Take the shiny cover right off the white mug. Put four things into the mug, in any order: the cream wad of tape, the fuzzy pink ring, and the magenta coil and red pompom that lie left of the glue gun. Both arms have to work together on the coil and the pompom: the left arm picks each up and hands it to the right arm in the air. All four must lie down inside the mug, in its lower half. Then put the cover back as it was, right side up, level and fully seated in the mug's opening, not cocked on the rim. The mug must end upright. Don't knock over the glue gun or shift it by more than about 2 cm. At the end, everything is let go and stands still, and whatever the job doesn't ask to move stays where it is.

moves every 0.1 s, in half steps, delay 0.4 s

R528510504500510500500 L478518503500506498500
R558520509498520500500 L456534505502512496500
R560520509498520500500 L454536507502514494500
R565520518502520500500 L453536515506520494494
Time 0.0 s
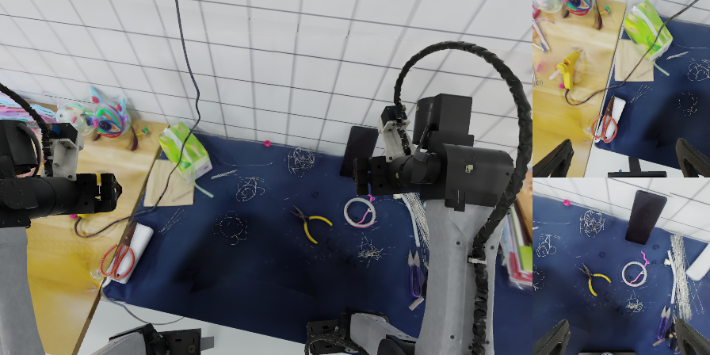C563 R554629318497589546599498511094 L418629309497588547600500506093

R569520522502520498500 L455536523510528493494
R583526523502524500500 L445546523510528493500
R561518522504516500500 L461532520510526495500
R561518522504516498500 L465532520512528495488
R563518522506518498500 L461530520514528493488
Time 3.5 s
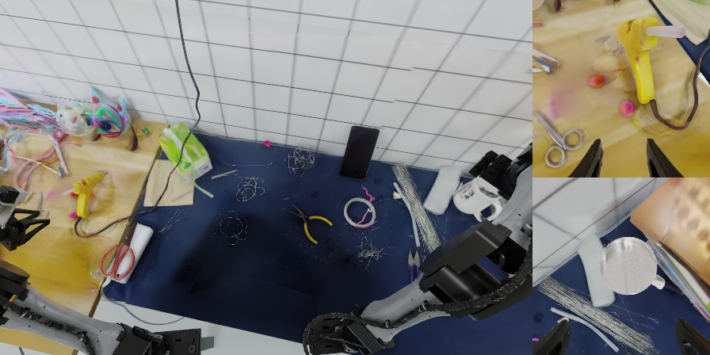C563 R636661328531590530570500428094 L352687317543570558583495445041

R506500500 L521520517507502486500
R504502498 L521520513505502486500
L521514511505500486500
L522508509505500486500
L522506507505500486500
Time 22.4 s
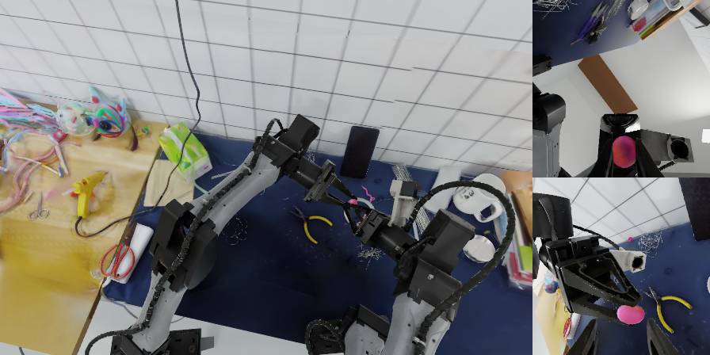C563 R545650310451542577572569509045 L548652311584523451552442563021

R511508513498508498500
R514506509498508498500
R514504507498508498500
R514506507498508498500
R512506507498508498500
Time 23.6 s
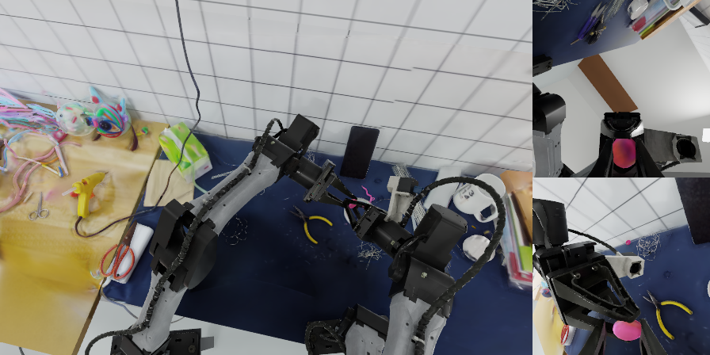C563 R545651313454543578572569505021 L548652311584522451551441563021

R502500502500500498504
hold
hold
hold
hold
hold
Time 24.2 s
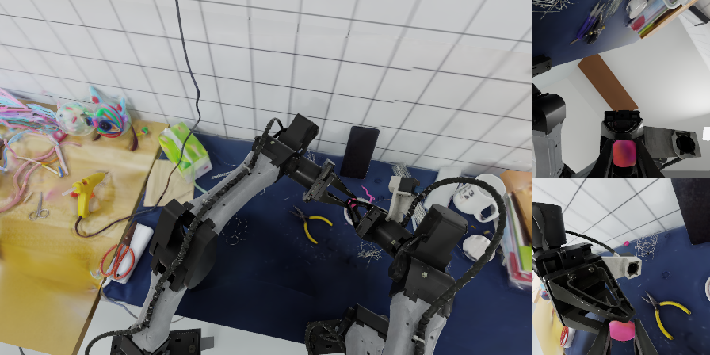C563 R545651313454543578573569505022 L548652311584522451551441563021

hold
hold
R500498500502500498507 L498500500498500500521
L498500500500500500521
R498496500 L500498498500500498513
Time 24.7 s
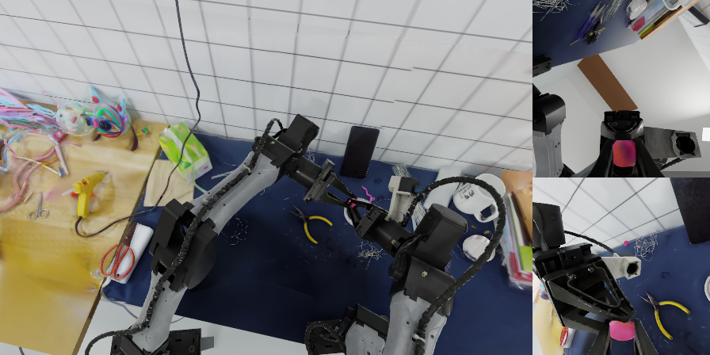C563 R545651313454543578573569505022 L548652311585522451551442563021

R496496498 L502494498
R494496498 L502490500504502494500
R494498498 L502484502506502494500
R494498498 L502482502506502494500
R496500498 L502484502506502494500
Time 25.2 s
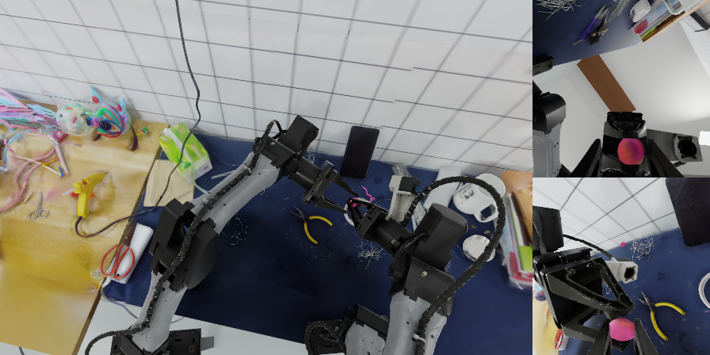C563 R546652313456544578575566504022 L548654311584523451553446566042

R507488476 L475484515504500496500
R523478455 L448482529
R525474449 L442482533
R531476456492498498500 L424496530504498504500
R534488464484498495500 L413516515505498510500
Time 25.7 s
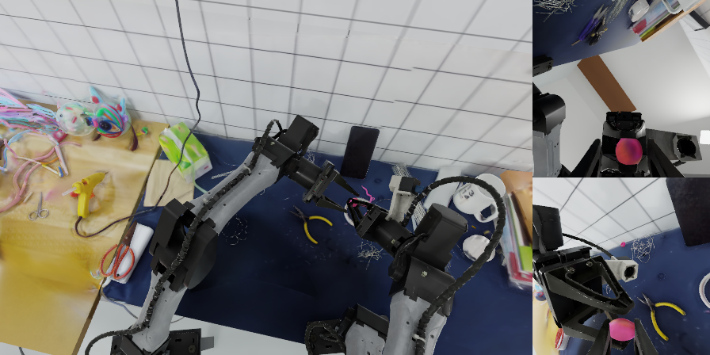C563 R546652313455544578574567505022 L548652311584523452552443564042

R546498469478502497500 L410524503509498515500
R559510483474508493500 L408524495521494517500
R560516495473510490500 L405520486529492520500
R558518503473512488500 L413508481533494518500
R570518508471516488500 L417498485539494514500
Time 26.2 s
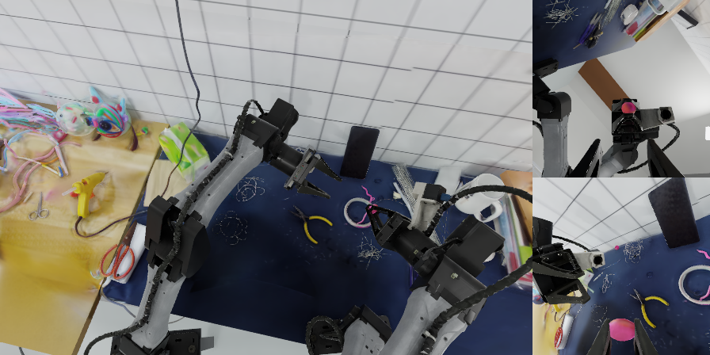C563 R556647308462547580576565499022 L536647318586525455550438560042

R580518511471518486500 L415508487539494514500
R587516513471520486500 L409524487537492516500
R589518513471520486500 L406526491537490516500
R591516515471518486500 L406524495539492514500
R593514515471518486500 L406522495539492514500
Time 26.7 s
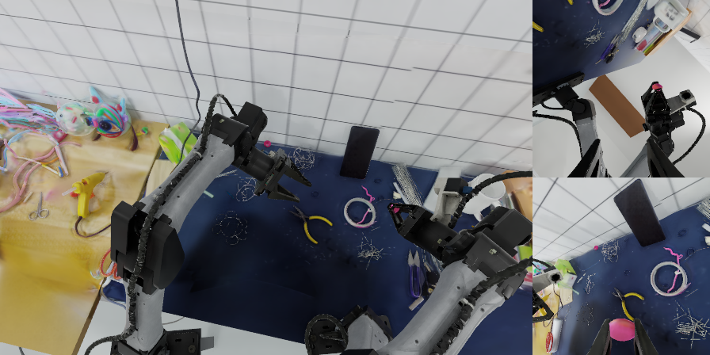C563 R568649309469559574578560485022 L520650316585540465553433552042

R574512508477516491500 L428518498531496512500
R570516506477516491500 L428520496529496512500
R572516506477518491500 L424522496529498512500
R586516511475518489500 L408526493529496514500
R570516506477516491500 L424518496525496513500
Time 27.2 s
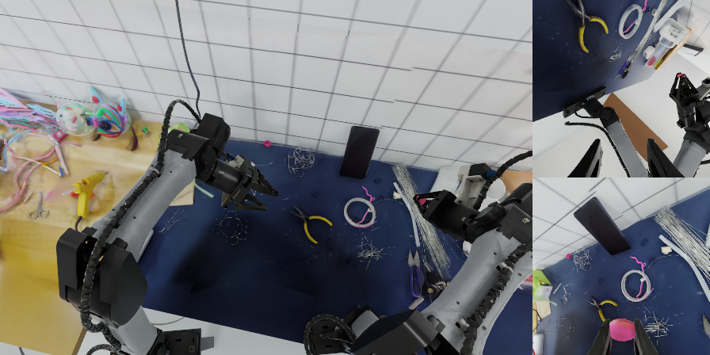C563 R585652315480572566581550470022 L502654313583552479556429543042

R570516506477516491500 L424516494527498514500
R574516506475518491500 L422520492527500514500
R584516511473520488500 L408522491527498516500
R566518504476518493500 L424520492521500513500
R564520500474518493500 L424518492521502513500
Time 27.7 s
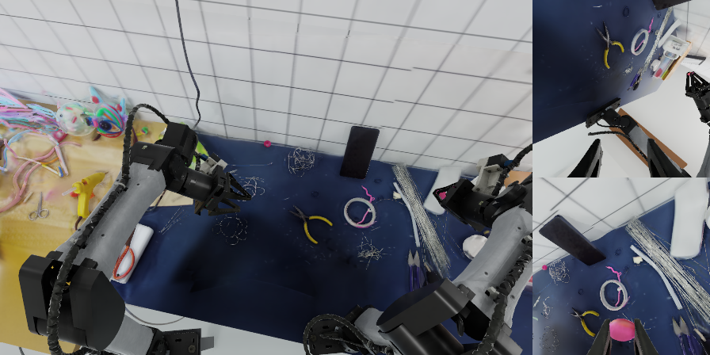C563 R599654319490581558581540457022 L487657313580560492559426532042

R568518502475520491500 L422520490521504515500
R580518509473522488500 L408524489523502517500
R562520502474518493500 L427520486519504515500
R560524501474518495500 L427520486519506515500
R562524502472518492500 L425522488519508515500
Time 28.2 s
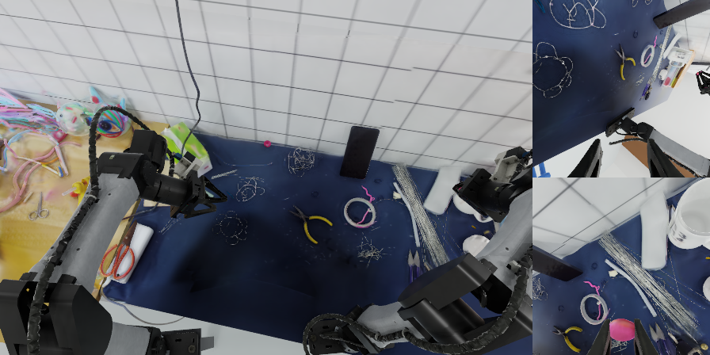C563 R612656323501586550579530447022 L473659314577564504562425522042

R570524506473520490500 L414526489519506517500
R556524499474516493500 L429522486515506515500
R548524495474516495500 L441522485513508513500
R541520490476514497500 L451520483511508513500
R538518494478514495500 L455520485507508510500
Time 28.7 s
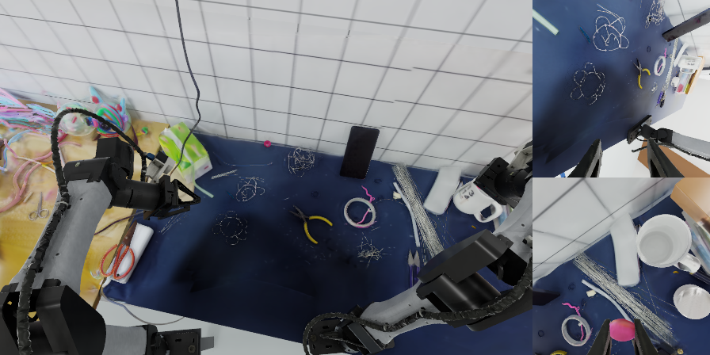C563 R627658327512591541576518437022 L456661315571569515568427513042

R531520492480512497500 L461520486505506510500
R523522489482510499500 L467518486504506508500
R519520489484510499500 L473520486502504506500
R517518489484510499500 L477518487
R515516489486508499500 L479520487498502504500
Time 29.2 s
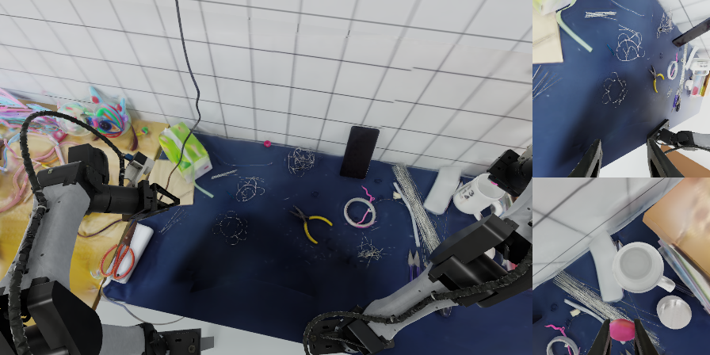C563 R637660330520593532572509431022 L445664316566572521573431504042

R515516491486508499500 L481520487
R515518491486508501500 L481522487496502504500
R513518491486506501500 L485520487494502502500
R507518488488506503500 L489520487494502502500
R499518484488504503500 L493520488492502500500
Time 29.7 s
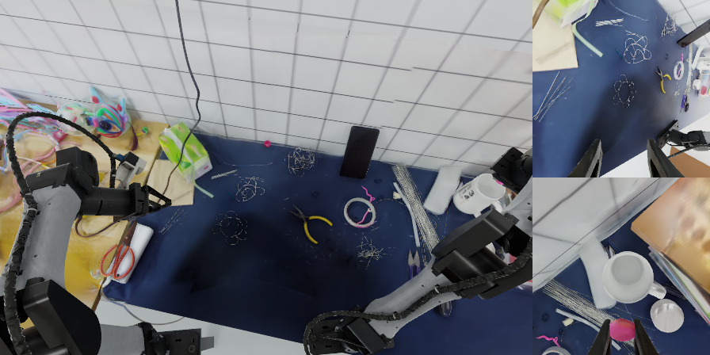C563 R641661331524593528569504428022 L440664316564573525575434498042

R497514486490504503500 L497518488492500500500
R499514486490504503500 L497518486490500499500
R497514486490504503500 L497516486490500499500
R499512490492504502500 L497516488490500499500
R498510492494502502500 L499516488492500498500
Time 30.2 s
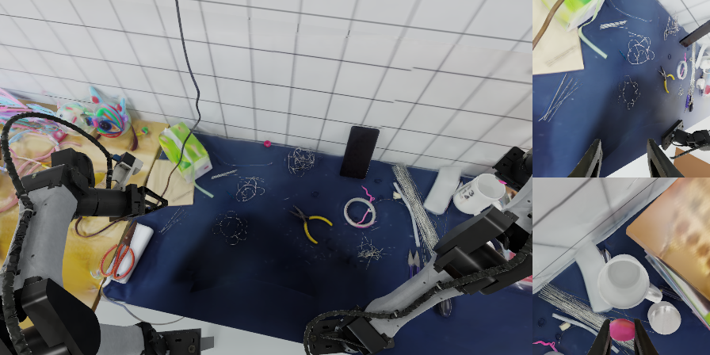C563 R643661331525593526569502427022 L438665316563573525576435496042

R498506496 L499512490494500498500
R500504498 L500506494
hold
hold
hold
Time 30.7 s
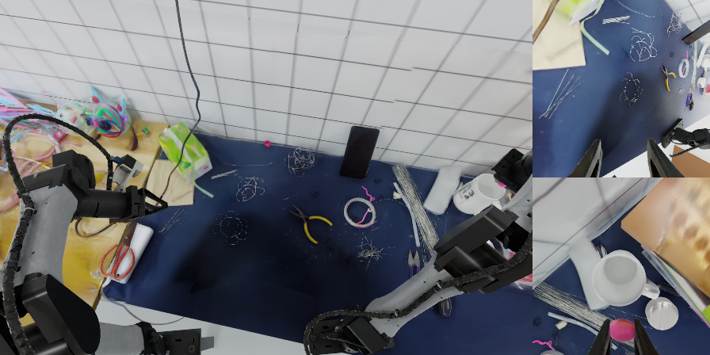C563 R642663330524595522567500426022 L437667314564574523576435499042

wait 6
R513514517 L472506502506500504500
R526530534 L442512503514502509500
R528538536 L434514504515502511500
R520544527 L426516504519504513505
R513536517498500504500 L424514506521508515505
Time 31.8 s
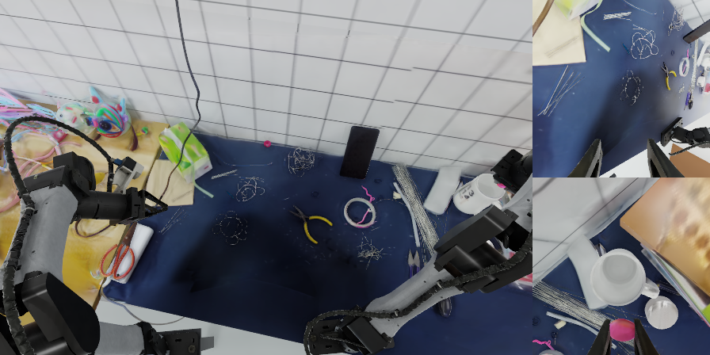C563 R643663330524595522567500426022 L437667314564574522576435499042

R515526517 L413516509525508515500
R513518515 L429512510521508515500
R504526506498500504500 L429510510525508515500
R502532504496500506500 L425508512527508516500
R502538504494500506500 L409510515529506516500
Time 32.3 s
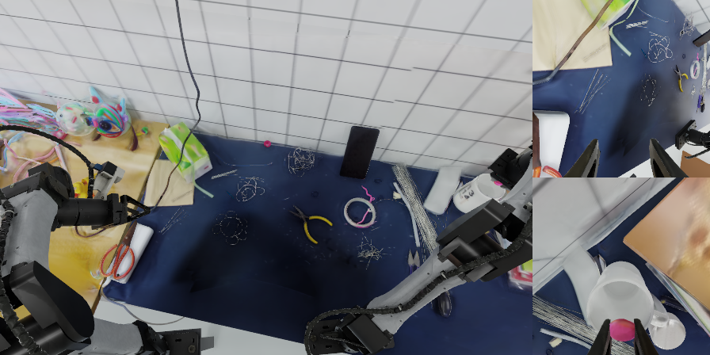C563 R648671335523595521568500426022 L422671314560575529579439495046

R498534502494500506500 L425508514525506513500
R496530498494500508500 L429506516527506514500
R496526498496502506500 L427504516531506512500
R496524498496502506500 L415504517533502512500
R494524498496500506500 L427502518531502510500
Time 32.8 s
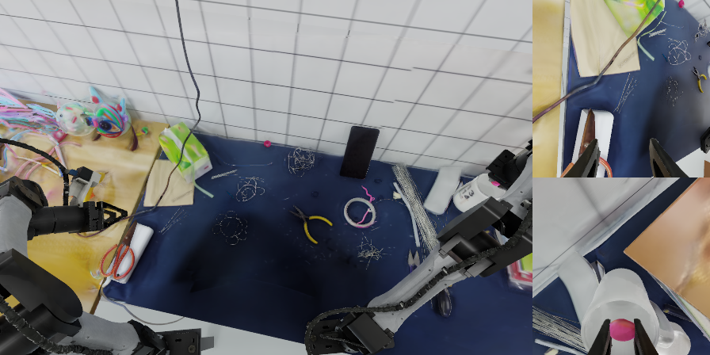C563 R649676336521596519568500426022 L408675314555575536582445488046

R494522496496500506500 L439498519529504510500
R494518496 L449494521527504510500
R494512498 L451494519525504509500
R494510498 L457494518524502507500
R494512498 L465494516520502507500
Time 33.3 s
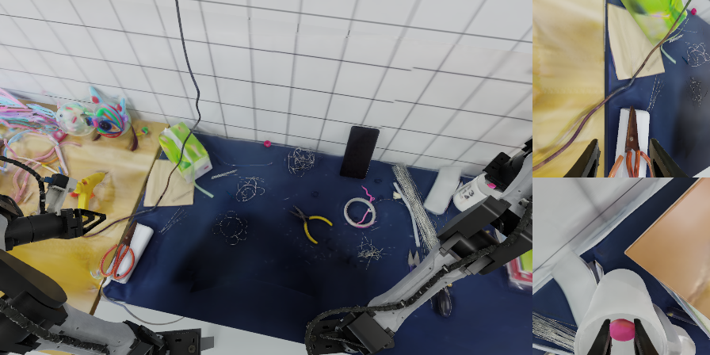C563 R649679337519597517568500426022 L393679314551573546586452482046

R494512498 L471492516518502505500
R494512498 L473490514518500505500
R494512498 L473490514516500505500
R494512498 L475492513516500503500
R494512498 L475492515514500503500
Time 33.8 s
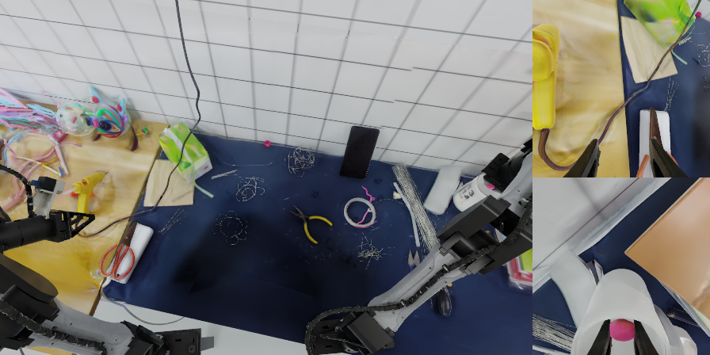C563 R649680337519597517568500426022 L385680315548571552588458476046

R496510498 L481492513512500503500
R498504500 L487488513512500501500
L491486512510500501500
R502498502500500500514 L493488512510500501500
R502498502500500500508 L493488512508498500500
